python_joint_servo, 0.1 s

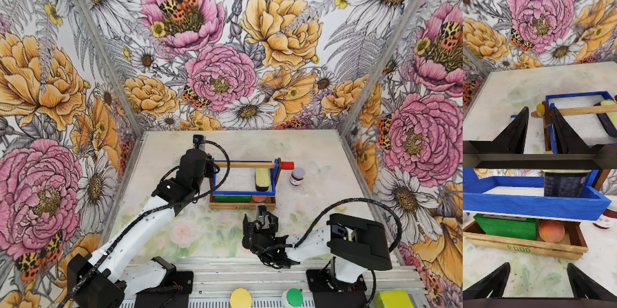R joints 75 97 31 19 59 43, 224 -38 59, 92 11 -38, 11 -99 0, 89. L joints -32 67 60 -19 -23 -11, 352 164 288, 91 -10 -41, -11 -99 0, 35. Camera -126 71 889, 63 -1 -78, -1 -100 0
right.servo_j([1.303, 1.693, 0.549, 0.330, 1.035, 0.749])
right.gripper.move(0.089)
left.servo_j([-0.553, 1.168, 1.051, -0.334, -0.405, -0.190])
left.gripper.move(0.035)

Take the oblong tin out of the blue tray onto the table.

right.servo_j([1.341, 1.935, 0.765, 0.241, 1.217, 0.908])
right.gripper.move(0.090)
left.gripper.move(0.034)
